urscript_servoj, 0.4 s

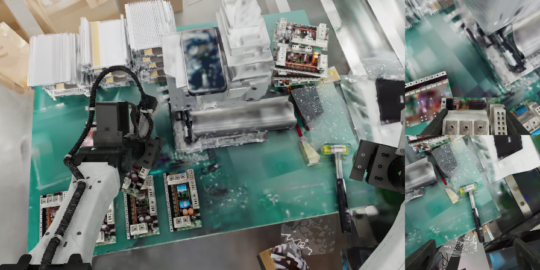R joints -55 74 77 -68 -14 -27, 198 -371 240, 44 -21 -87, -43 -90 1, 93. L joints -8 92 57 -24 11 19, 379 65 93, 48 -27 -84, -51 -86 -2, 61. Camera 62 -15 802, 40 -7 -91, -16 -99 0
servoj([-0.9617, 1.2849, 1.3504, -1.1839, -0.2460, -0.4727]) # right
rq_move(3) # right
servoj([-0.1443, 1.6047, 0.9946, -0.4123, 0.1928, 0.3380]) # left
rq_move(88) # left

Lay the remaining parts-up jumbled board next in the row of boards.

rq_move(0) # right
servoj([-0.3622, 1.4275, 0.8740, -0.3905, -0.0403, -0.0417]) # left
rq_move(127) # left
